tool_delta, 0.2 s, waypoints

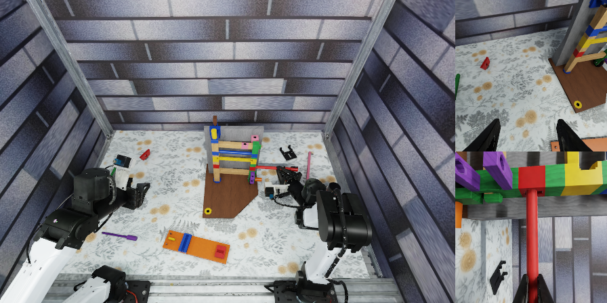R 207 749 530, -43 9 90, 0 -99 10, 11. L -279 613 380, 24 57 79, 95 0 -30, 60. Camera 875, 0 77 64, 100 0 0

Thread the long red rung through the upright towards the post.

R506500505500500501489 L500500500500500500501
